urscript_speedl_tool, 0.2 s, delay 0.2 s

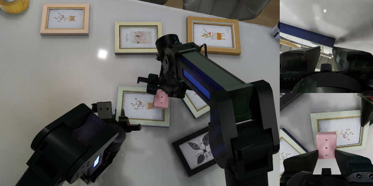R 102 771 285, -8 100 2, -99 -8 13, 35. L -32 829 241, 19 55 81, -96 29 3, 24. Camera 846, 4 94 35, 100 -4 0

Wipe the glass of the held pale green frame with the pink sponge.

speedl(in_tool([0.001, -0.001, 0.004, 0.00, 0.00, 0.00]), a=5) # right
rq_move(182) # right
speedl(in_tool([0.000, 0.000, 0.000, 0.00, 0.00, 0.00]), a=5) # left
rq_move(255) # left
